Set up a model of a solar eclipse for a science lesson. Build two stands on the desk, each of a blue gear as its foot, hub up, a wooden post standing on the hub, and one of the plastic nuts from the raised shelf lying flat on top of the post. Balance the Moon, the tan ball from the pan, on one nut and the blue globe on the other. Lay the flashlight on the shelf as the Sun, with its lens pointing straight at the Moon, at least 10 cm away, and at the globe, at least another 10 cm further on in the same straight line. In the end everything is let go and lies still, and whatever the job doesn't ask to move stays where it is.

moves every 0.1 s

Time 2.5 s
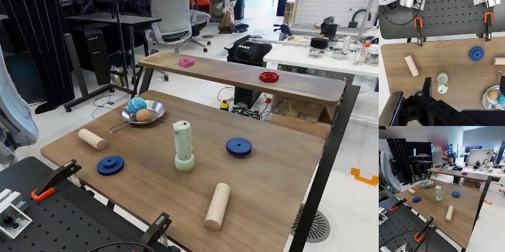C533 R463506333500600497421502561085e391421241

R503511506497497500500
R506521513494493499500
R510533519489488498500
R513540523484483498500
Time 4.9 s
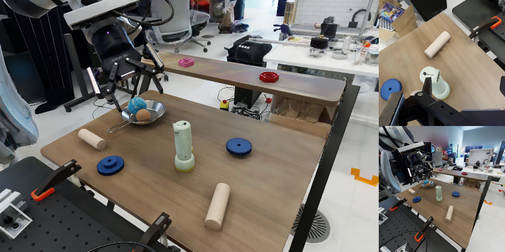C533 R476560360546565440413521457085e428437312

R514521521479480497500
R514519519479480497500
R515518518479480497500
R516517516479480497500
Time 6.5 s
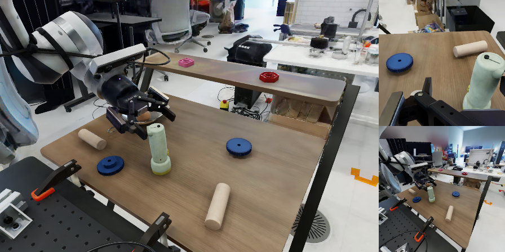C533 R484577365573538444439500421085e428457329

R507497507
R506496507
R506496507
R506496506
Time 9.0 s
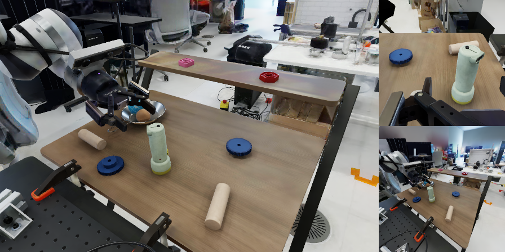C533 R473574368576535445442498419085e422457331

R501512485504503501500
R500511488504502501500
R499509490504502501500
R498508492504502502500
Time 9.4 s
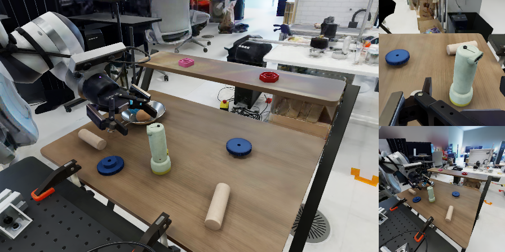C533 R473575366576534444441498419085e422457331

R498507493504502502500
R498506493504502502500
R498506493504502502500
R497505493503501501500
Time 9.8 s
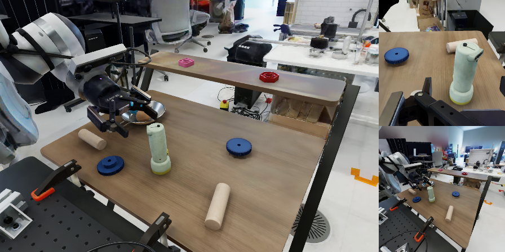C533 R474576366575536444441499420085e423457331

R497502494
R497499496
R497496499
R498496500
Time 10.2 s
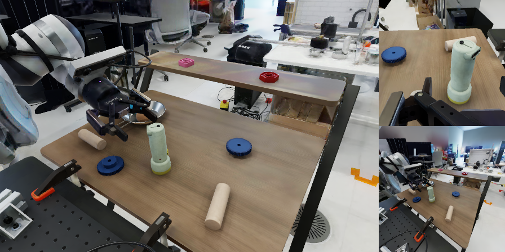C533 R473577365575537445440500420085e423456330

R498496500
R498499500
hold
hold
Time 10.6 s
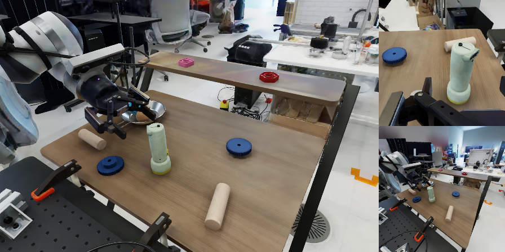C533 R473576364575537445440500420085e423455330

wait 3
R510508492
R520515483
R523516481
R526516482
R526514486
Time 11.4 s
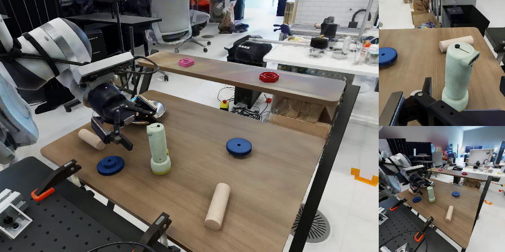C533 R477580358572539443438499421085e426455329

R520510493500498498500
R514507498500497498500
R509504502500497498500
R507502504500497497500
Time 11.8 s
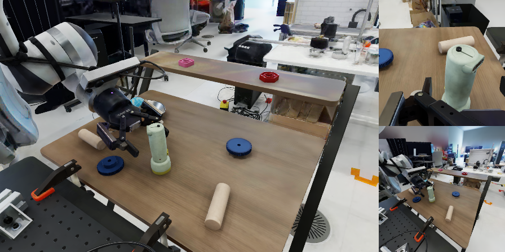C533 R480582356572539442438498422085e428456329

R507502505500497497500
R507502505500497497500
R506502504500497497460
R504502503500498498460
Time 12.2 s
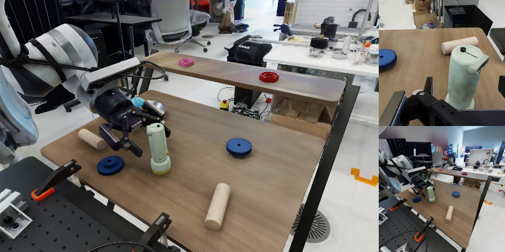C533 R481582356574538444439500420077e428456329

R502501503500499499460
R501500502500500499460
R500499502500500500460
R500500502500500500460
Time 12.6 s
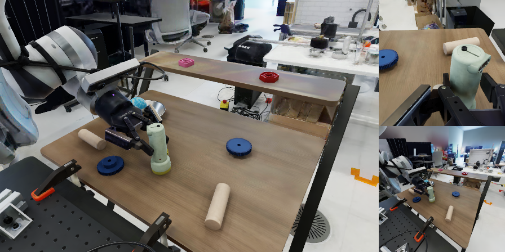C533 R482583357574537445440500420040e427457330

R500500502500500500460
R500500502500500500463
R501483501500500501463
R500466501500499502463
